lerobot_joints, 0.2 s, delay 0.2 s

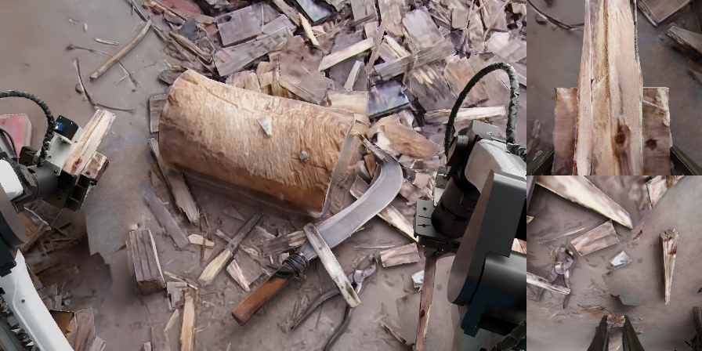R joints -11 131 83 -55 2 -7, 338 -244 122, -23 1 -97, -8 -100 0, 14. L joints 38 141 76 -1 27 52, 420 402 65, 56 -13 -82, -32 -95 -6, 89. Camera 47 -5 990, 41 5 -91, 13 -99 0
{"right_j1.pos": -11.4, "right_j2.pos": 130.8, "right_j3.pos": 83.0, "right_j4.pos": -55.4, "right_j5.pos": 1.7, "right_j6.pos": -6.9, "right_grip.pos": 15, "left_j1.pos": 38.2, "left_j2.pos": 141.0, "left_j3.pos": 76.0, "left_j4.pos": -1.2, "left_j5.pos": 26.8, "left_j6.pos": 51.9, "left_grip.pos": 95}

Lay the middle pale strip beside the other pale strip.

{"right_j1.pos": -14.5, "right_j2.pos": 138.0, "right_j3.pos": 75.6, "right_j4.pos": -38.9, "right_j5.pos": 9.0, "right_j6.pos": -28.1, "right_grip.pos": 0, "left_j1.pos": 34.5, "left_j2.pos": 145.5, "left_j3.pos": 82.4, "left_j4.pos": 2.4, "left_j5.pos": 15.3, "left_j6.pos": 24.2, "left_grip.pos": 84}
